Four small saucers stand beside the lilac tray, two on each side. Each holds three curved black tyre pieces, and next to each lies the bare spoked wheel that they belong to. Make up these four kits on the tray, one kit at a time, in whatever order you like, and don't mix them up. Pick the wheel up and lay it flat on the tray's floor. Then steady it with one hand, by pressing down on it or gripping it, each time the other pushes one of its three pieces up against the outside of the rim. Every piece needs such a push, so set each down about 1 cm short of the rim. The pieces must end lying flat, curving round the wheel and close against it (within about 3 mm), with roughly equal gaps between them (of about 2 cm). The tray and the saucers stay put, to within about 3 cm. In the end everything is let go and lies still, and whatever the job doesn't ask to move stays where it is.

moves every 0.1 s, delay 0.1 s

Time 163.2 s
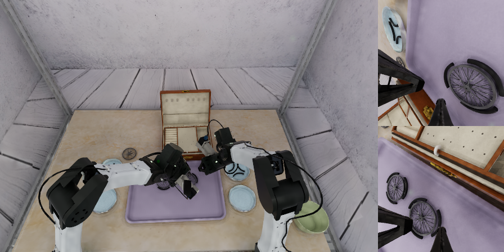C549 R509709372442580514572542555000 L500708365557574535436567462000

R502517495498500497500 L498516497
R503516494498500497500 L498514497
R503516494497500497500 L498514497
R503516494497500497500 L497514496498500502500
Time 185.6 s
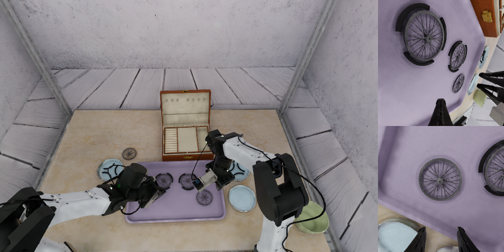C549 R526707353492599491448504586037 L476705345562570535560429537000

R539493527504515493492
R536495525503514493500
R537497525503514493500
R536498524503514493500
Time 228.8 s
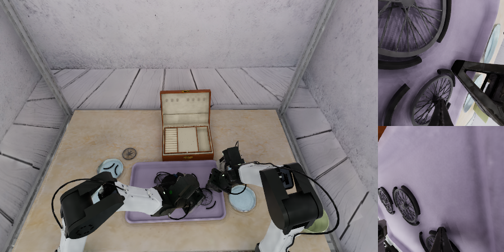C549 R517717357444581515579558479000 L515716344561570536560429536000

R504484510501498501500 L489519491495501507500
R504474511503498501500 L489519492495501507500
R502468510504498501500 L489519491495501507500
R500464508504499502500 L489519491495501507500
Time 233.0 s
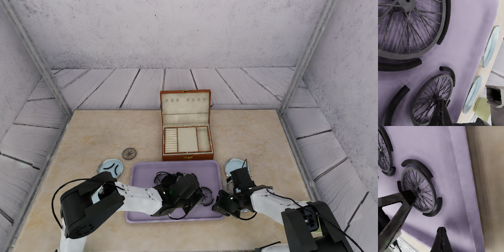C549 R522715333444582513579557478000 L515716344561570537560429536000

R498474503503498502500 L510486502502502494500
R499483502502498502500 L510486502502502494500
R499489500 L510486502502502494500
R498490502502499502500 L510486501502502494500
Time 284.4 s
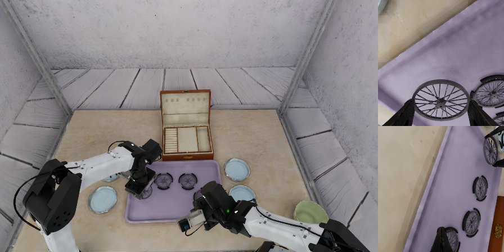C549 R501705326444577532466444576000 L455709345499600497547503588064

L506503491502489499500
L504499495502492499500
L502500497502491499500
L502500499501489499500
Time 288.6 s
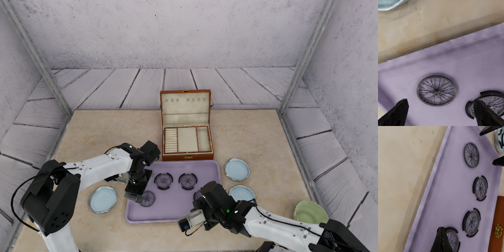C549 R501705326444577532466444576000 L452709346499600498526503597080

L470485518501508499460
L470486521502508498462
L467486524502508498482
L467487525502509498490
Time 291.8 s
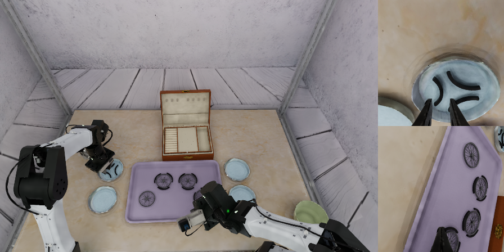C549 R501705326444577532466444576000 L411713370499600498548502588022

hold
L501504499
L501508499
L501511499
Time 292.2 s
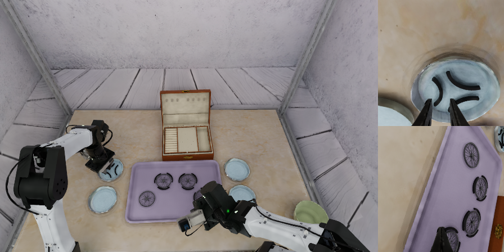C549 R501705326444577532466444576000 L411714370500600498548502588022

L501512500
L500511501
L501511500500500500500
L501509500
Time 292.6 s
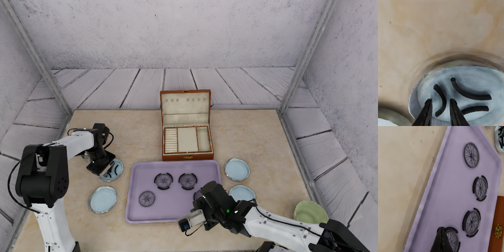C549 R501705326444577532466444576000 L411718369500600497548503588022

L501509499
L500509498
L500510497
L500510497498500500500
L500510497
L500510497
L500510497
L500510497498500500484
L500510497498500500484
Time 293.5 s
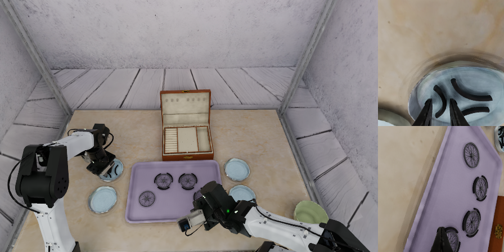C549 R501705326444577532466444576000 L411718369500600498548502588018

L500508497498500500494
L500506496
L500500498499500500500
L500494500500500500500
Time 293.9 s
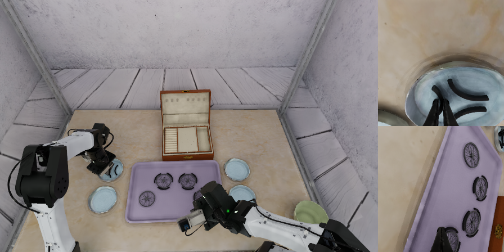C549 R501705326444577532466444576000 L411718370500600498548502588007

L500485500
L500477500
L504468498500508500500
L509462498501515500500
L522463492502520500500
L532465486503521499500
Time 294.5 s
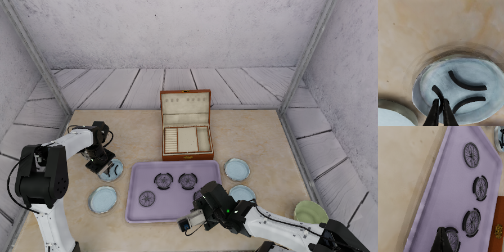C549 R501705326444577532466444576000 L412714369500600495554504584007

L537471484503519499500
L537479481502517500500
L537486478501516500500
L538489477500515500500
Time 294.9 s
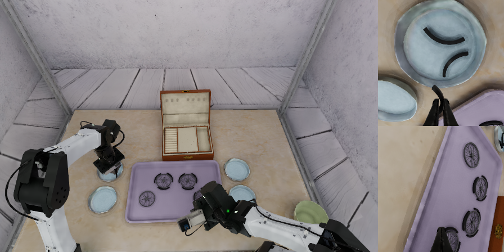C549 R501705326444577532466444576000 L423708365500600497570502571007

L528488483501511500500
L529487485502511500500
L531487483503512499500
L537487480503513499500
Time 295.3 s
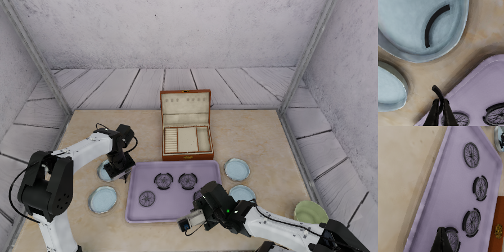C549 R501705326444577532466444576000 L434709359499600496579503561007

L529487485503511499500
L530488487503510499500
L531488486503511499500
L537488482503513499500
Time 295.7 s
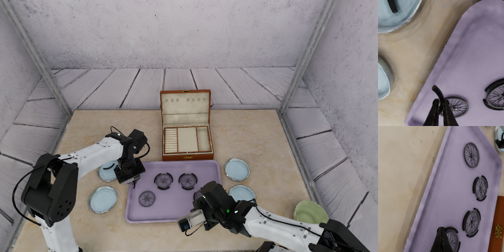C549 R501705326444577532466444576000 L444708354499600496587503549007

L531488486503510499500
L530489487503510499500
L532489487503510499500
L536490486503511499500
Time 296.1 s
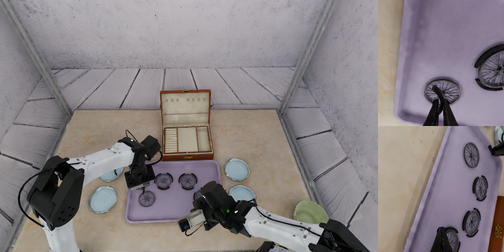C549 R501705326444577532466444576000 L454708348498600496593503537007

L532490489503510499500
L525497493502509499500
L517503495502508500500
L516506496502509500500
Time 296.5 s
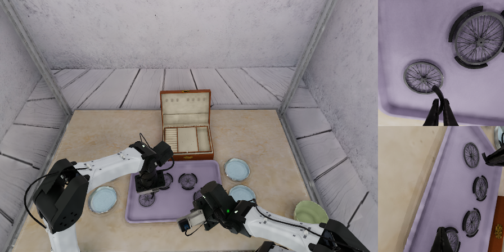C549 R501705326444577532466444576000 L464708343499600497597502525007

L517505498502509499500
L515504498502509499500
L510502500502506499500
L507502502502507499500
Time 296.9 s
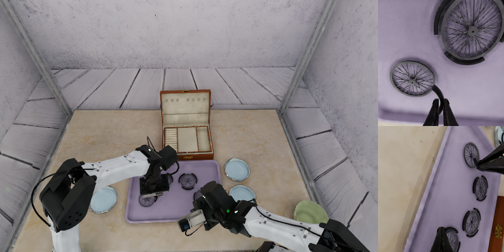C549 R501705326444577532466444576000 L467711342498600497599502517007

L505503502502508499500
L504506501502510500500
L503508500502511500500
L503507500501511500500
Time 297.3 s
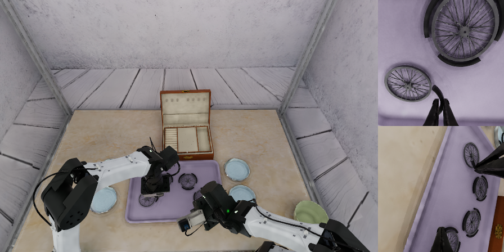C549 R501705326444577532466444576000 L468712342499600498599501510007

L503504501502508500500
L504501501502505500500
L503499501502503500500
L502499500
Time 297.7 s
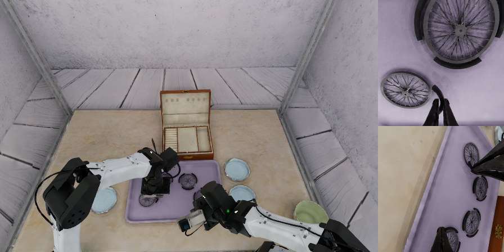C549 R501705326444577532466444576000 L468714342499600498600501504007

L502499500
L502499500
L502499500
L501499501
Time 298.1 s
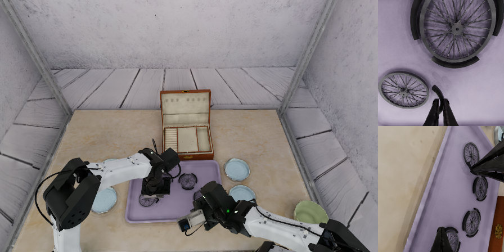C549 R501705326444577532466444576000 L469714342499600498600501502007

L500499502
L499499502
L499499502
hold
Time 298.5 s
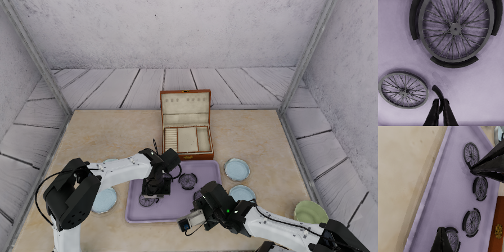C549 R501705326444577532466444576000 L469714342499600499600502502007

hold
L500503500500498499500
L500507499500495499500
L500509499500495500500
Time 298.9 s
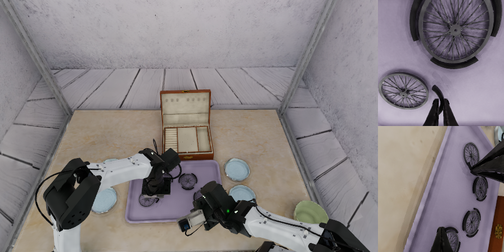C549 R501705326444577532466444576000 L469714342499600499600501502007

L500510499499496500500
L500508500500497500500
L499507499
L499505498
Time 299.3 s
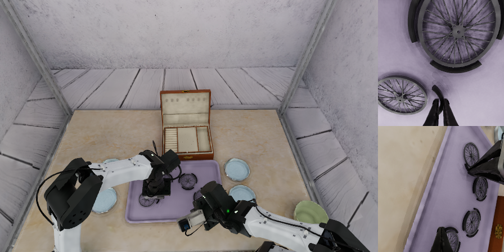C549 R501705326444577532466444576000 L469716342499600500600501504007

L499504499
L499503499
L499503499
L499503499
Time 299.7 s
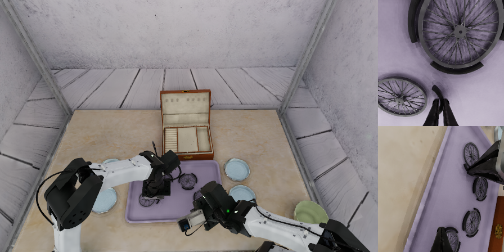C549 R501705326444577532466444576000 L469717342499600500600501505007

L499503499
L499503499499499500506
L500503499499500500506
L502492502501500498500
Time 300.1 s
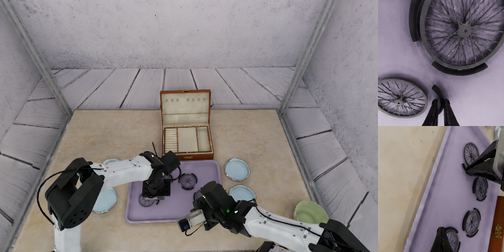C549 R501705326444577532466444576000 L468717342499600499600502506010

L505480504502500497500
L503477502501500498500
L501475499500500499500
L497469502
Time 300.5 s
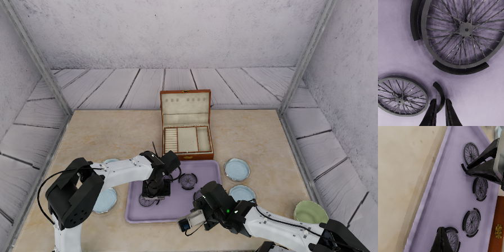C549 R501705326444577532466444576000 L468717342498600498600502506012

L493464505
L483464514
L473467522501499498500
L471474521
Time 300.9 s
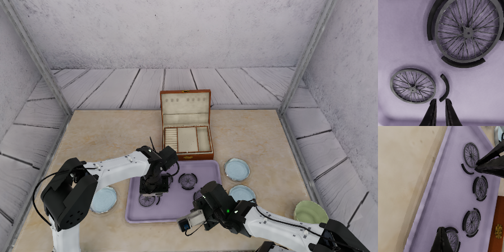C549 R501705326444577532466444576000 L465711344497600498600503508012

L470479521501501498512
L470482521502503498512
L468483524502503497506
L465484525502503497500
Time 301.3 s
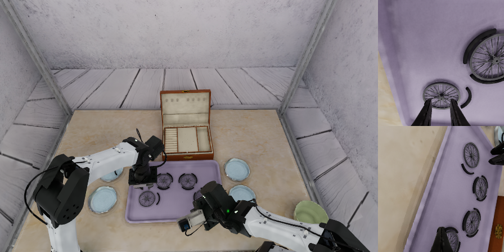C549 R501705326444577532466444576000 L454709350497600497599504512023

L465484526502504497500
L468485525503504497500
L469485527503505497500
L468487527502505498500
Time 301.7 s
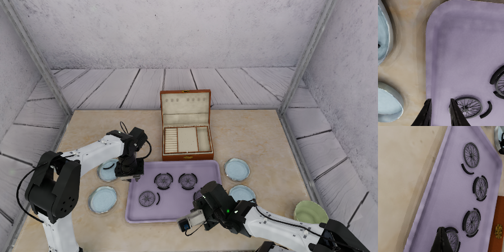C549 R501705326444577532466444576000 L441708358497600497599503514023

L467489527502504498500
L466494526501504499500
L466497524500504499500
L469497523500504499500
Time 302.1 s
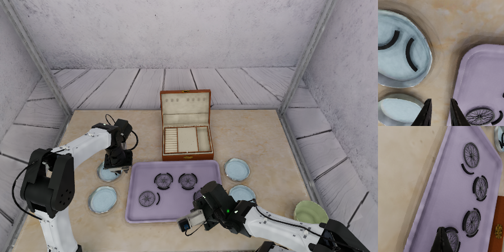C549 R501705326444577532466444576000 L430707366498600499599502514023

L478495518500504499500
L484499514500504499500
L488503511500504499500
L489506510500503499500
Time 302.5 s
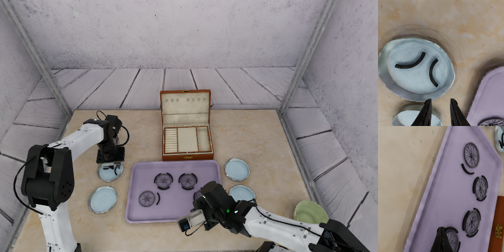C549 R501705326444577532466444576000 L422708371498600498599502514023

L490505511
L492502512502502498500
L495499512503502498500
L498499511504502498500
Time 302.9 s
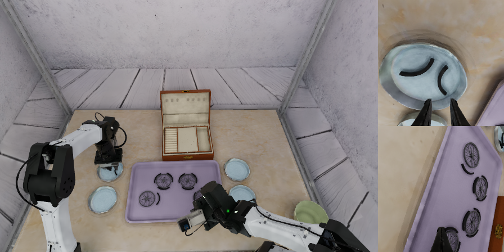C549 R501705326444577532466444576000 L418712372498600495599503513023

L500500510504502498500
L501503509503501498500
L500506506
L500506504
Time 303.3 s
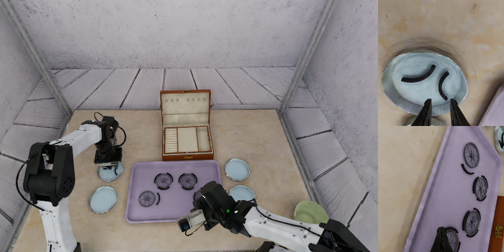C549 R501705326444577532466444576000 L418712374498600498599502513023

L500504502
L500502502
L500500502
hold
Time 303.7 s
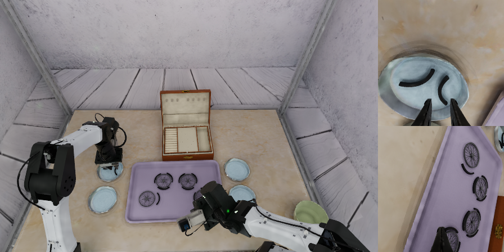C549 R501705326444577531466444576000 L418714374498600498599502513023

hold
hold
hold
hold
hold
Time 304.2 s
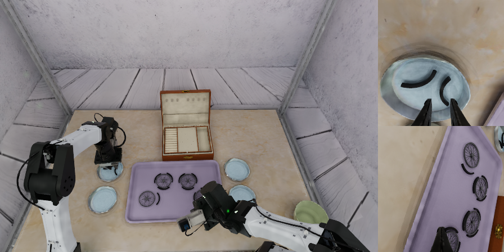C549 R501705326444577531466444576000 L418714374498600498599502512023

hold
hold
hold
hold
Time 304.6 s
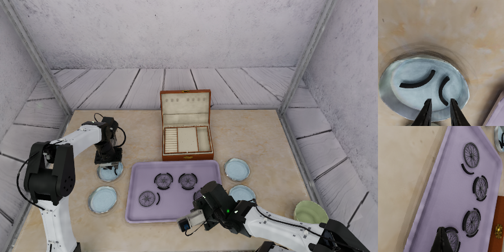C549 R501705326444577531466444576000 L418714374499600498599501512023

L499504501
L498507501
L498511501
L498513499
L499514498
L499513497
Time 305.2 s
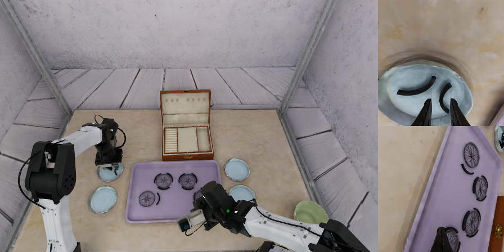C549 R501705326444577531466444576000 L418717375499600498599501512023

L500511498499500500500
L500510497
L499510496
L499510496
L499510496
L499510495
L499510495
L499510495
L500510495498500501483
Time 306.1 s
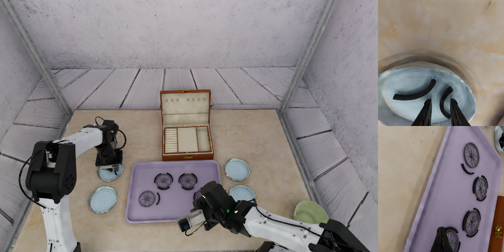C549 R501705326444577531466444576000 L417718374499600498599501512023

L499510495498500501483
L501508495497501500492
L501506495
L501500496498501500500
